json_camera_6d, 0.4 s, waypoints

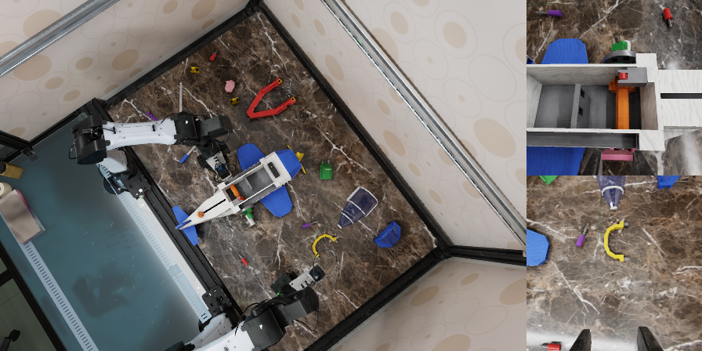R 105 292 1059, 38 -22 90, 67 74 -10, 33. L -122 -8 1212, 40 67 62, -85 53 -4, 21. Camera 1346, 0 -15 -99
{"right": {"position": [0.105, 0.292, 1.059], "rotation": [0.638, -0.637, -0.433, 0.667, 0.738, -0.102], "gripper": 0.033}, "left": {"position": [-0.122, -0.008, 1.212], "rotation": [0.357, 0.512, -0.781, -0.846, 0.532, -0.038], "gripper": 0.021}}

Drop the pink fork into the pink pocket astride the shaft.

{"right": {"position": [0.109, 0.292, 1.056], "rotation": [0.640, -0.634, -0.435, 0.658, 0.744, -0.116], "gripper": 0.033}, "left": {"position": [-0.128, -0.005, 1.216], "rotation": [0.369, 0.493, -0.788, -0.852, 0.519, -0.074], "gripper": 0.000}}
